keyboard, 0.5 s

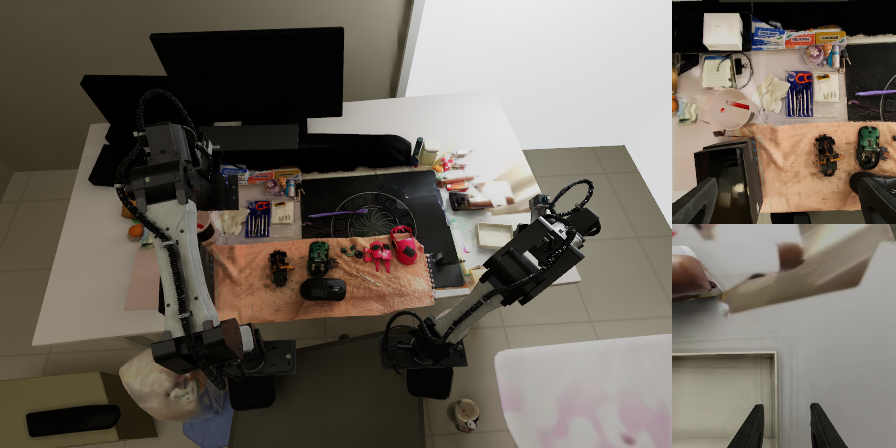R 522 918 464, 5 82 56, 99 2 -11, 31. L -261 646 417, -3 88 48, 100 1 4, 94. Camera 968, 0 88 48, 100 0 0

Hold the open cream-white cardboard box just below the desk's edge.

R> a1 x1
